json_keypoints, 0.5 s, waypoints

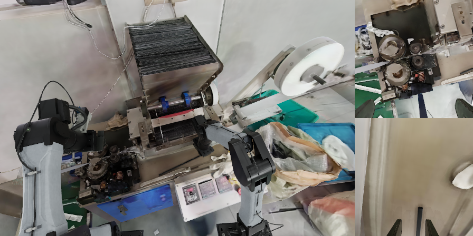R 364 -133 36, 13 4 -99, -90 -41 -13, 29. L 277 302 313, 45 1 -90, 1 -100 0, 92. Camera -73 -6 832, 65 -2 -76, -6 -100 -3
{"right": {"points": [349.0, -138.2, 155.3, 386.1, -122.9, 39.6, 342.0, -143.0, 33.2]}, "left": {"points": [223.4, 301.2, 420.0, 277.2, 245.8, 312.3, 276.6, 358.0, 312.8]}}

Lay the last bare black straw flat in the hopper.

{"right": {"points": [352.3, -135.9, 151.7, 390.3, -118.9, 36.4, 345.3, -139.5, 29.3]}, "left": {"points": [223.2, 301.2, 420.0, 277.2, 245.8, 312.5, 276.5, 358.0, 312.9]}}
